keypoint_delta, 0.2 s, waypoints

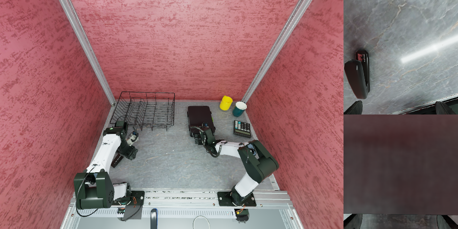R 228 863 489, 1 70 71, 100 -4 2, 85. L -252 785 322, 1 100 1, 90 0 -43, 80. Camera 898, 1 78 62, 100 -1 0

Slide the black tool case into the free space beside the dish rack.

R496483501489480516498488516 L500500500496500502504500498
